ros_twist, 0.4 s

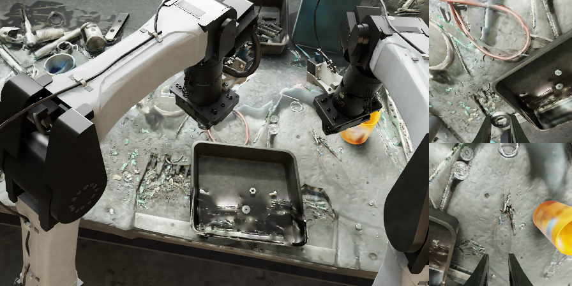R 393 -188 106, 2 0 -100, 54 -84 1, 23. L 346 56 136, 1 -1 -100, -52 -85 1, 23. Camera -3 -3 707, 47 5 -88, 16 -99 3

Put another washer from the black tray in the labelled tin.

right_twist: {linear: {x: -0.120, y: 0.144, z: -0.008}, angular: {x: 0.03, y: 0.04, z: 0.06}}
right_gripper: {position: 0.024}
left_twist: {linear: {x: 0.086, y: 0.259, z: 0.009}, angular: {x: 0.04, y: -0.11, z: -0.01}}
left_gripper: {position: 0.000}
